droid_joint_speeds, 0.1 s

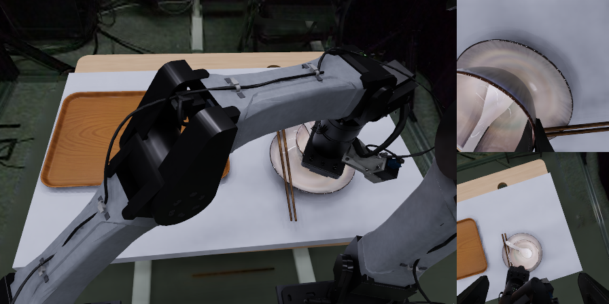R joints -15 92 123 -93 0 2, 312 -312 356, 44 -12 -89, -28 -96 -1, 92. L joints -65 141 130 -69 -7 55, 235 -233 72, 18 -10 -98, -85 48 -21, 4. Camera -84 -5 564, 59 -10 -80, -10 -99 5

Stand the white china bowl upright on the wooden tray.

[0.00, 0.00, 0.00, 0.00, 0.00, 0.00, 0.00, -0.01, 0.08, 0.57, -0.52, 0.00, -0.01, 1.00]
